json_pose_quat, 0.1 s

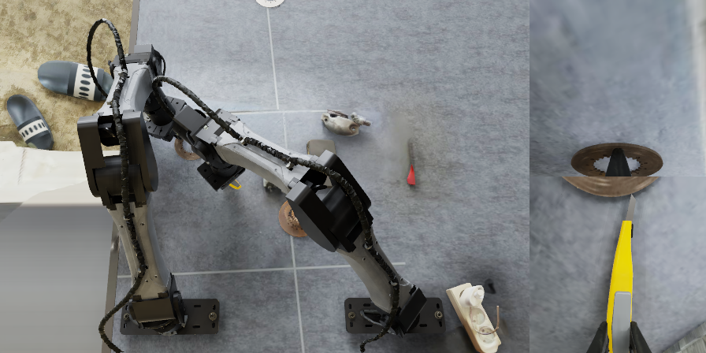R 302 119 30, 5 1 -100, 67 -74 3, 19. L 415 242 16, -10 -19 -98, 91 -40 -1, 0. Camera -34 29 926, 35 1 -94, 0 -100 -1
{"right": {"position": [0.302, 0.119, 0.030], "rotation": [0.005, 0.934, 0.358, 0.026], "gripper": 0.019}, "left": {"position": [0.415, 0.242, 0.016], "rotation": [0.054, 0.833, 0.543, -0.093], "gripper": 0.000}}

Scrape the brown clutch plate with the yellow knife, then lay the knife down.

{"right": {"position": [0.301, 0.128, 0.058], "rotation": [-0.014, 0.933, 0.357, 0.042], "gripper": 0.000}, "left": {"position": [0.415, 0.242, 0.036], "rotation": [0.052, 0.833, 0.543, -0.091]}}
